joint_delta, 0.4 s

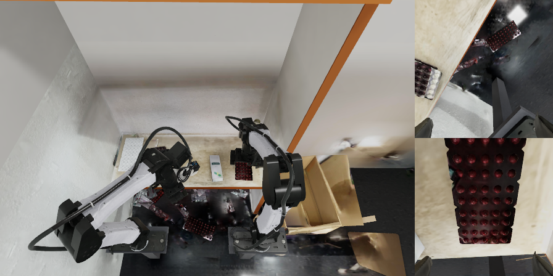R joints 8 99 68 -60 1 12, 296 -192 437, 0 -1 -100, -7 -100 2, 92. L joints -40 70 59 -72 -1 17, 164 97 512, 11 -7 -99, -84 -55 -5, 92. Camera -159 -25 1310, 57 0 -82, 1 -100 1

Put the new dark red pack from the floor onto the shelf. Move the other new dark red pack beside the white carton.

R492528479540494486500 L389565473553498510500
